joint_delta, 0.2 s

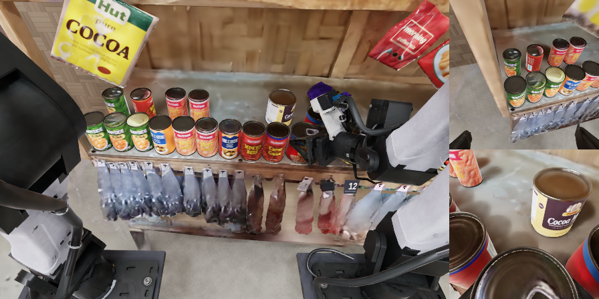R joints -9 92 14 43 -40 -24, 317 -168 55, 71 55 -43, 61 -79 -1, 69. L joints 70 68 54 -72 62 85, 203 355 222, 84 -26 -48, -29 -96 1, 86. Camera -129 12 494, 67 1 -74, 2 -100 0

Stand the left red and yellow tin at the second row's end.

R497443508459496498488 L500500500500500500501
